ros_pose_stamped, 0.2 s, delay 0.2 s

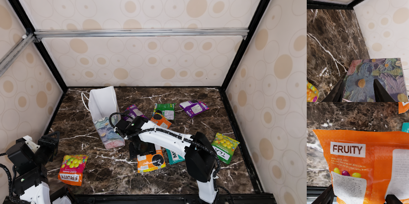R 194 -19 113, 1 -8 -100, 17 -98 8, 70. L 237 370 205, 91 2 -41, 39 -35 85, 45. Camera -129 -57 884, 64 -1 -77, -1 -100 0
right_pose: {position: {x: 0.1944, y: -0.0189, z: 0.1130}, orientation: {x: 0.996, y: 0.085, z: 0.003, w: 0.041}}
right_gripper: {position: 0.0704}
left_pose: {position: {x: 0.2374, y: 0.3700, z: 0.2048}, orientation: {x: 0.685, y: 0.483, z: 0.451, w: 0.305}}
left_gripper: {position: 0.0447}

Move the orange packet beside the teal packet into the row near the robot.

right_pose: {position: {x: 0.1710, y: 0.0264, z: 0.0959}, orientation: {x: 0.999, y: 0.011, z: -0.001, w: 0.053}}
right_gripper: {position: 0.0660}
left_pose: {position: {x: 0.2373, y: 0.3699, z: 0.2046}, orientation: {x: 0.685, y: 0.484, z: 0.451, w: 0.305}}
left_gripper: {position: 0.0446}
